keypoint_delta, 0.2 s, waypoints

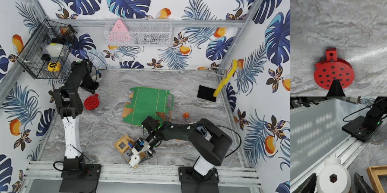R -54 808 175, -68 40 -61, -67 0 75, 60. L -356 832 597, 0 100 -2, 93 0 -37, 0. Camera 903, -1 83 56, 100 1 0

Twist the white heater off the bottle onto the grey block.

R499508498488505515517506483 L500499500499500501499500501
